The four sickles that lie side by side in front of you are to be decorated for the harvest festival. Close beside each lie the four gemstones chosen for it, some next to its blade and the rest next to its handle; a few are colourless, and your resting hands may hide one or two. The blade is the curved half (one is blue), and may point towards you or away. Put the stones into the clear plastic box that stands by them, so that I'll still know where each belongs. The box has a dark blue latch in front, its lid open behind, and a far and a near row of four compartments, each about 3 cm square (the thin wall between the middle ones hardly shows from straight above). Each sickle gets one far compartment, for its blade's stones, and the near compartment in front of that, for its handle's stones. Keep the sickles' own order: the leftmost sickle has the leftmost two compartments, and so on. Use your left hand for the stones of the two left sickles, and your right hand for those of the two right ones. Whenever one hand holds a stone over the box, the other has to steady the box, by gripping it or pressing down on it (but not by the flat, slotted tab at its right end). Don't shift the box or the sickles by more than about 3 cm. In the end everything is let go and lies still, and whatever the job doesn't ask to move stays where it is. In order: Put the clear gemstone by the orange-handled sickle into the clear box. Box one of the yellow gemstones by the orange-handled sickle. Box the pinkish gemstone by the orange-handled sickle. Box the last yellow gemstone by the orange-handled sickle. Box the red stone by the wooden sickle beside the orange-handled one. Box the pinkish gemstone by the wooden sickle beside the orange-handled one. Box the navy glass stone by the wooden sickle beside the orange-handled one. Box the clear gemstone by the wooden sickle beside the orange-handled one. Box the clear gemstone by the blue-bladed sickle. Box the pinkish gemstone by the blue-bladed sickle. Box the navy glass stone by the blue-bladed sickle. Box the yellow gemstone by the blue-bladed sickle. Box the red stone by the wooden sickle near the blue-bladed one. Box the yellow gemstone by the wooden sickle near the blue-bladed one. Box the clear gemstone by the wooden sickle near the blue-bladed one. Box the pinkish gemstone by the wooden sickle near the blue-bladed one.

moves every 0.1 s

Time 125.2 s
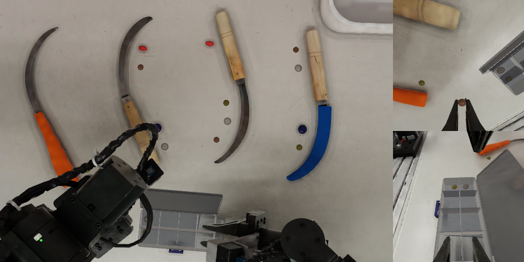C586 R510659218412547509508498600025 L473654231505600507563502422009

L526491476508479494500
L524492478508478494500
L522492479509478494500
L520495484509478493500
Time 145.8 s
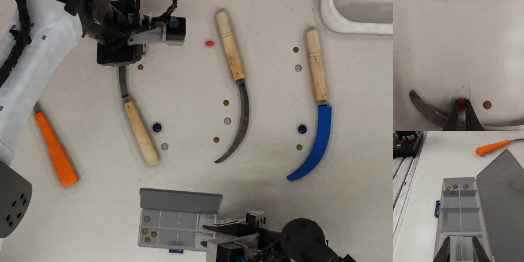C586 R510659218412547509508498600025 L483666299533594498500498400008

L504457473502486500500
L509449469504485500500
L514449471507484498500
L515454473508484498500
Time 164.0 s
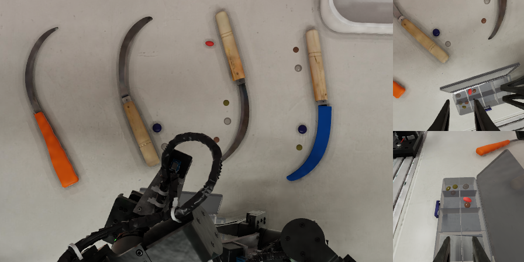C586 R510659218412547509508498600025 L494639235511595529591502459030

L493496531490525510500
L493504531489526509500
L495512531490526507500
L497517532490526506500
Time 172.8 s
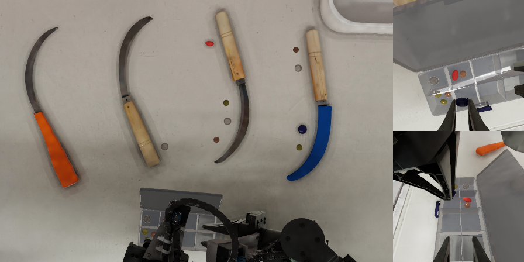C586 R510659218412547509508498600025 L495659214508595529595502468017

L501498500500500500513
L495486500500500500508
L490474500
L488463503499502500500
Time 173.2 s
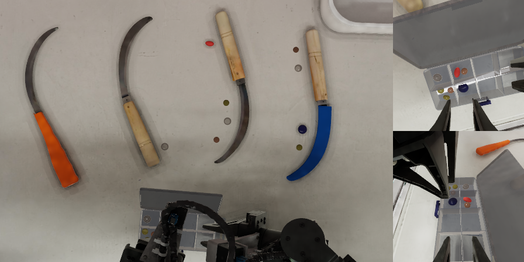C586 R510659218412547509508498600025 L494656214509595530595501468027

L487460506498504501500
L490460517496508504500
L491461526494510506500
L496469531493513507500
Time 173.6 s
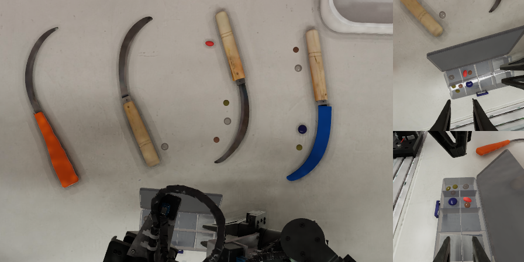C586 R510659218412547509508498600025 L492644220510595530594501466027

L500477531492516507500
L502493530490518508500
L503501530489518509500
L503507531490518507500
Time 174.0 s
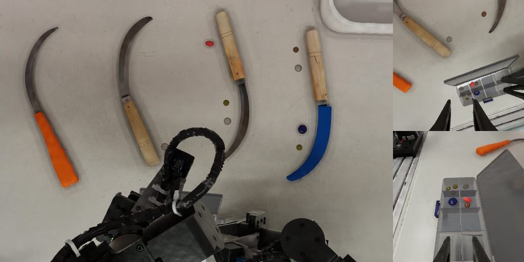C586 R510659218412547509508498600025 L493637232508597524590504457027

L504511532490518506500
L504517531490518505500
L504522531491517504500
L504527528491517503500
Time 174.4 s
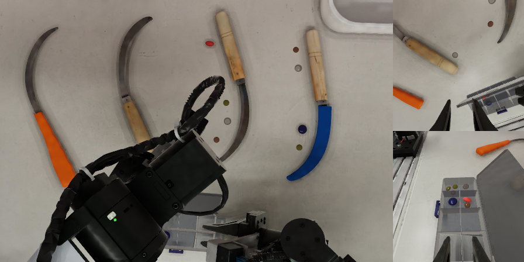C586 R510659218412547509508498600025 L493641244504598517584506445027

L504530527491517502500
L506532523492516502500
L507532520492516501500
L507530514493516501500
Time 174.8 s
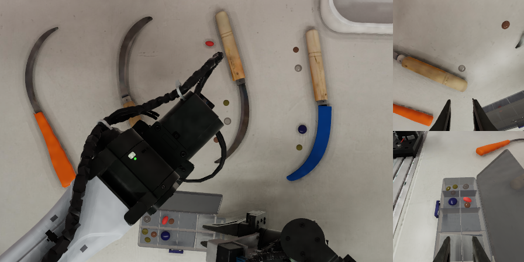C586 R510659218412547509508498600025 L493651251500600509574506433027

L507527512493515500500
L506523509493514500500
L506521507493514500500
L505519505493511499500
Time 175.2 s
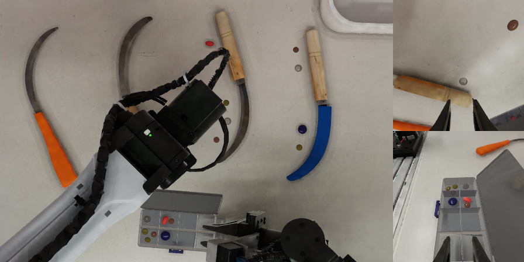C586 R510659218412547509508498600025 L493658254498600505565505425027

L504517503494509499500
L503516503495506499500
L503515503496504498500
L504512503496502498500
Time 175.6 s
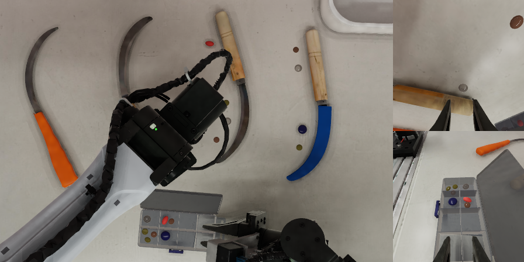C586 R510659218412547509508498600025 L494660254497600503561505421027

L503510502496501498500
L502509501496501498500
L502508501496501498500
L502508501496501498500
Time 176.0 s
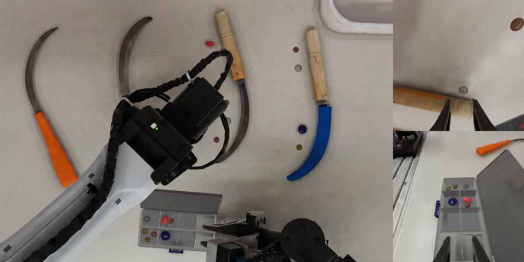C586 R510659218412547509508498600025 L494661254497600503561504421027

L502508500496501498500
L502510501497501498500
L502510501
L502509501
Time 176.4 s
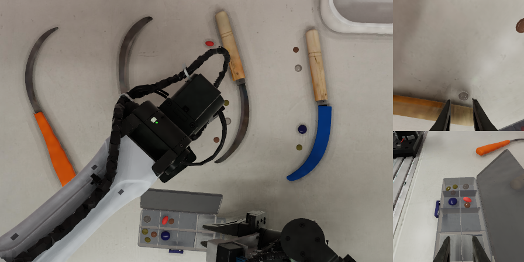C586 R510659218412547509508498600025 L494664255499600501560502420027

L501508500
L500508498
L498507497
L497506496
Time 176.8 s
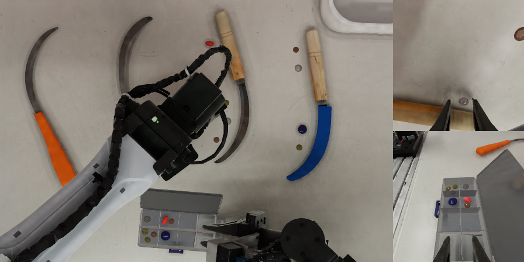C586 R510659218412547509508498600025 L495664256500600502560501420027

L496506496
L496506495
L496506495
L497504496
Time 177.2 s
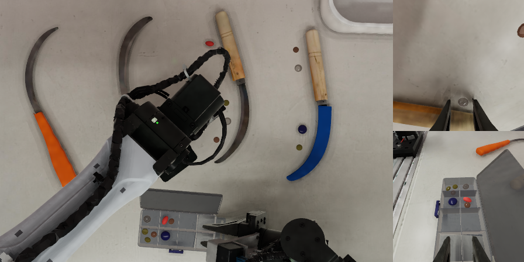C586 R510659218412547509508498600025 L494665255500600501560501420027

L499502498
hold
hold
hold
L499500499499500500481
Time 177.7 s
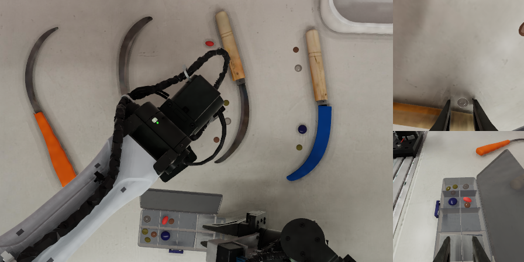C586 R510659218412547509508498600025 L494665255499600501560501420027

L499500500499500500481
L499500500500500501490
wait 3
L499494499500499500504
L499488499501498500500
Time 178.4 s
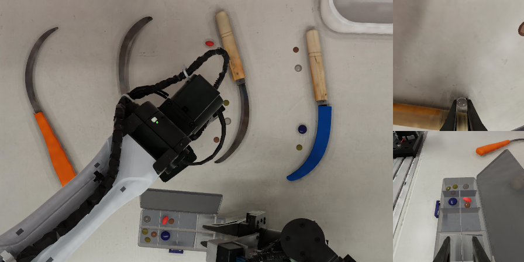C586 R510659218412547509508498600025 L494665255500600500560500420012

L500474496502495499500
L501460495504492498500
L504444489506489496500
L506430483508488494500
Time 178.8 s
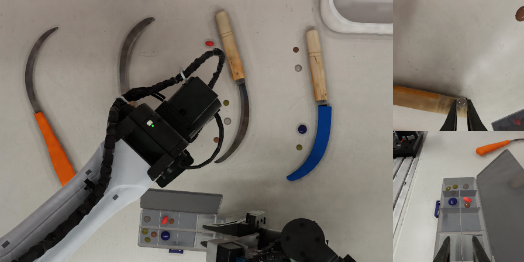C586 R510659218412547509508498600025 L493662252498600498564500423012

L509430473509488493500
L509437465509488494500
L505454461507487495500
L500469459506487497500
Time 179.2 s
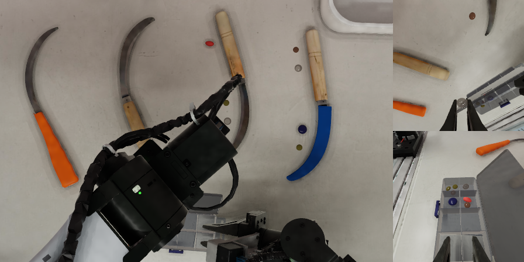C586 R510659218412547509508498600025 L496643241504600506571501430012

L497484459506486497500
L498491461507485496500
L500499465508485494500
L503504470510485492500
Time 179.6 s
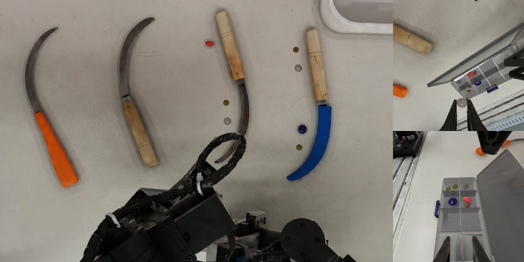C586 R510659218412547509508498600025 L494644226501600508577504437012

L505508477511485491500
L508510481511484490500
L511508487511484489500
L513507491511484489500
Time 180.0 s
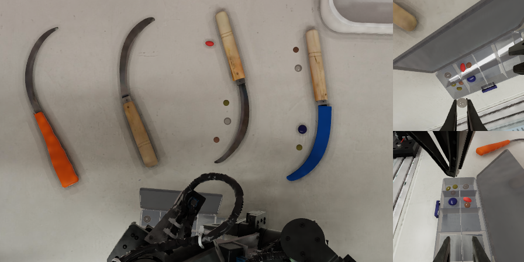C586 R510659218412547509508498600025 L492652216501599513584507446012

L514504496511485489500
L515502499511485489500
L515500501511486489500
L514499502511486489500
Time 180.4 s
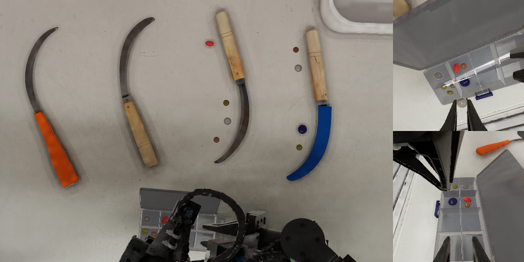C586 R510659218412547509508498600025 L494656214502598518589506455012

L513499503510487490500
L512499504510487491500
L512498505508490492500
L511500505507493494500
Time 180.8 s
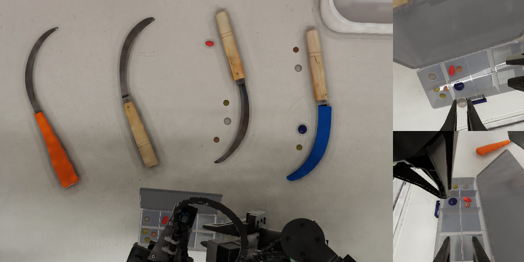C586 R510659218412547509508498600025 L496658213506597525593504464012

L508500505505495495500
L505500504504497496500
L504498503504498497500
L504496503504498497500
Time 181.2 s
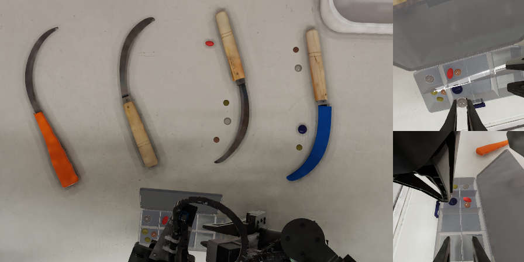C586 R510659218412547509508498600025 L497659214506596526594503466012

L504499503504498497500
L504502503504498497500
L503502503503499498500
L503501502503499498500
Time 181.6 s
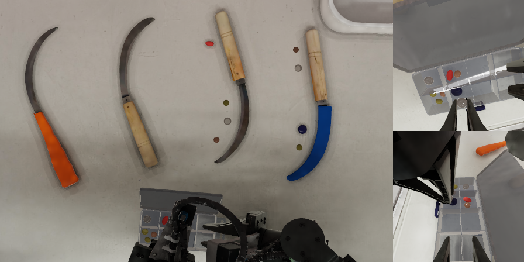C586 R510659218412547509508498600025 L497659214507596527595502467012

L503499502503499498500
L503498502503499498500
L502498502
L502498501
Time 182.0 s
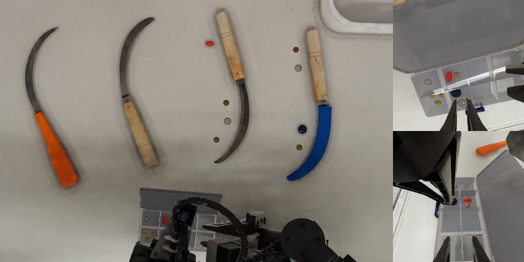C586 R510659218412547509508498600025 L498660214507596528595502468012

L502498501
L502498501
L501498501
hold
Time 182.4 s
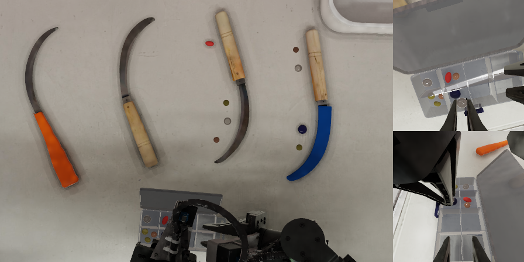C586 R510659218412547509508498600025 L498660214508595529595502468012

hold
hold
hold
hold
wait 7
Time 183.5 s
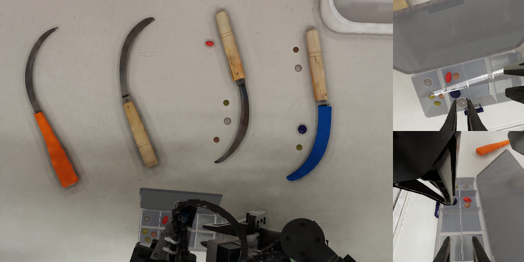C586 R510659218412547509508498600025 L498659215508595530595502468012

hold
hold
L500500500499500500514
L500500500499500500512
L500500500499500500508
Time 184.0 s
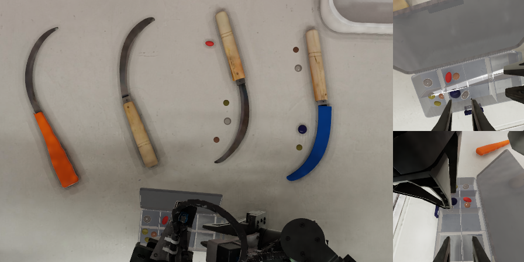C586 R510659218412547509508498600025 L498659215508595530595502468024

hold
hold
hold
L501487500
L501474500
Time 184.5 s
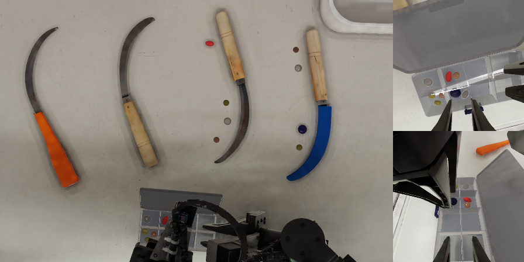C586 R510659218412547509508498600025 L498659214508595529595502468024

L502472500502505497500
R499500500 L502476501503509495500
R497495501 L498485500505515494500
R495490502 L495491500506520494500
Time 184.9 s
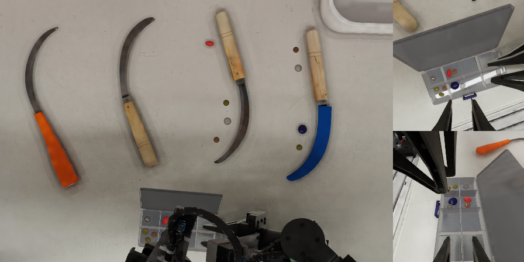C586 R511659217412548508509498600025 L498650214515594531593497463024

R494484503 L496492501507523492500
R493479504 L500488503508525489500
R500468507502499501500 L502487505509525487500
R506457510504499501500 L502489505509526486500
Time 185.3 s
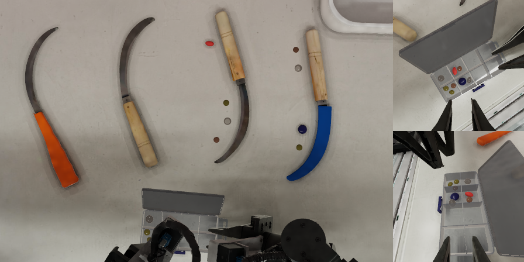C586 R514657217416554508511502599025 L493648214531589532581492442024

R512449518505498499500 L503492505509526487500
R517451520504496497500 L504494505509525487500
R514464514501494496500 L507494503508522489500
R514473514500493495500 L507494503508523488500
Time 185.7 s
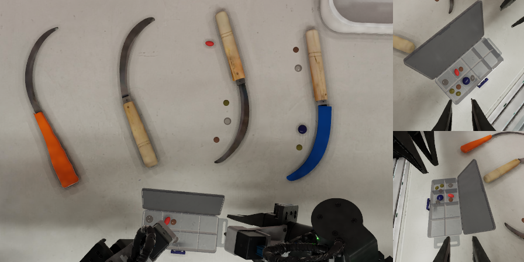C586 R520647224421560511514500599025 L490648215546584530567489426024

R513475518500492495500 L507493503509524487500
R511472532503493495500 L504494503510526485500
R508472539505492496500 L505494502511528484500
R506477541506492496500 L507492501511530483500
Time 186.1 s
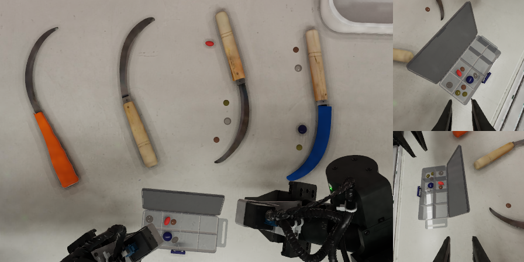C586 R527645232430571506514505599025 L486649217559577525551488415024

R506481543506492496500 L509491500511531483500
R506484545507493496500 L510490499512532482500
R507485549508494495500 L509490498513532482500
R509488550509495494500 L509493496513532482500
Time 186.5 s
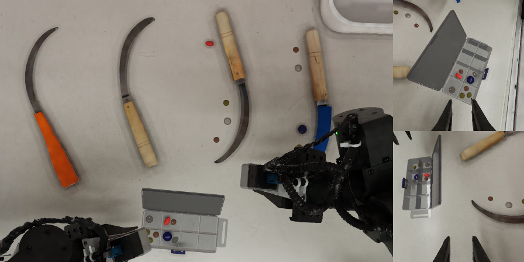C586 R531644243436577500510508599025 L485649218572568515529490405024

R510490552509496493500 L509494495512533482500
R512492552509496492500 L509495494511530483500
R514494553509496492500 L509493495511527483500
R515496553509496492500 L510496495510520486500
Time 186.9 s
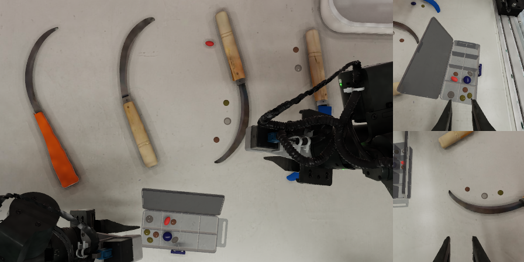C586 R535646254444583499509507599025 L485651218580560502508493401024

R516497552508497491500 L509500496508514489500
R517499551508497491500 L508502497506509492500
R518499551508497491500 L506503498504506493500
R519501551508497491500 L505503500503504494500
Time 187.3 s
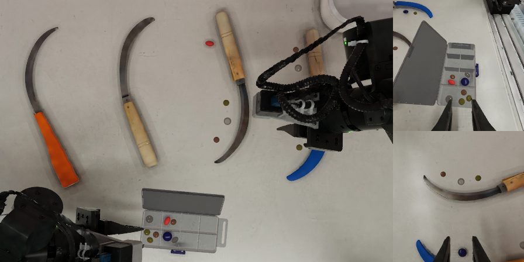C586 R541649266455589497508507599025 L486653217583556498499497400024

R520502551507497490500 L505503500502504495500
R519503549507497490500 L504504500502503495500
R518504547507498490500 L504504500502503495500
R515504541506498490500 L504502499501503495500
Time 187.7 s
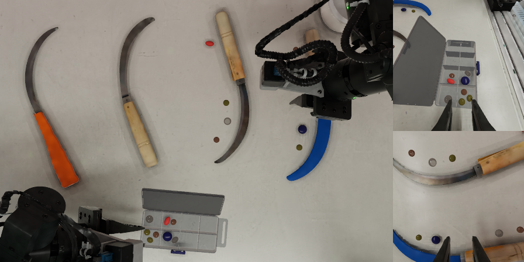C586 R549653278468595496507507600025 L486656217583555498498498400024

R513503538506498490500 L504498500501503496500
R510503534506498490500 L504496500501503495500
R509502531506498490500 L504496500501503496500
R506502528506498490500 L504496500501503496500
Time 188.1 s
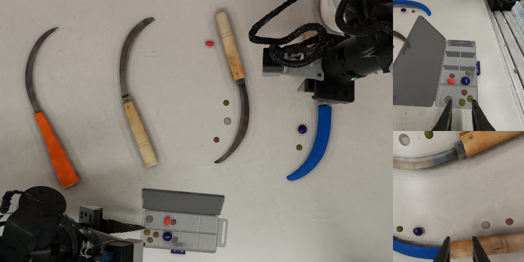C586 R553657284480598494506508600025 L486656217584555498498498400024

R503501527506498490500 L503497500501503496500
R501501525507498490500 L503497500501502496500
R498501523506498489500 L502497500501502497500
R496501522506499489500 L502498500
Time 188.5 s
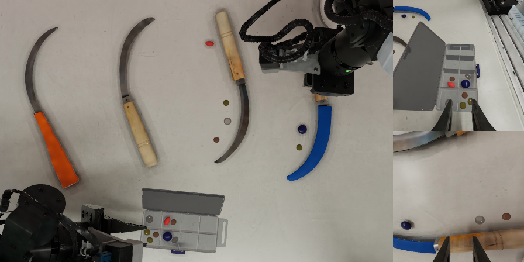C586 R556659286493599492505508600025 L487655217585552496496500400024

R496502522506499490500
R496503520506500493500
R496503519507501496500
R495500519507501499500
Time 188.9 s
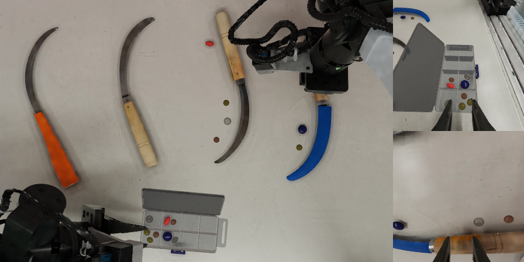C586 R557661287502600491505509600025 L487655217586552496495500400024

R492498520508501501500
R491497519508500502500
R490497519508500502500
R490497519508500503500
